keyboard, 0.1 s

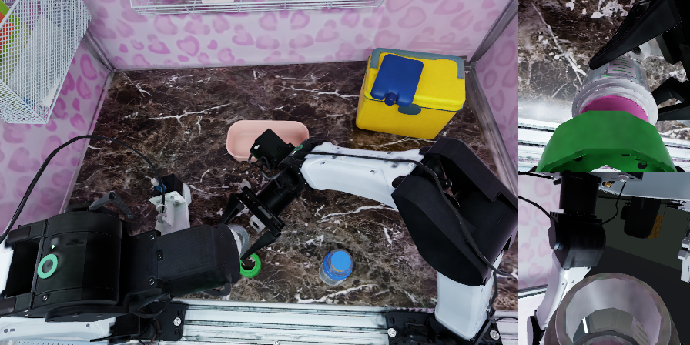R -92 549 146, -72 17 -67, 69 15 -71, 66. L -120 462 103, 15 93 34, 96 -22 17, 68. Camera 699, -7 88 46, 100 8 0

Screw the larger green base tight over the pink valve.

R> x41 L> f3 x41
